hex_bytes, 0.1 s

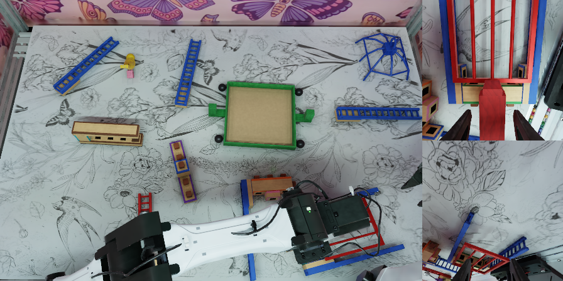R 430 764 209, -27 96 -7, 66 13 -74, 43. L 198 784 123, 27 96 6, 25 -1 -97, 50. Camera 866, 0 92 40, 100 0 0

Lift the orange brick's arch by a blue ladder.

80080080080080080085D8027FF7B4800800800725
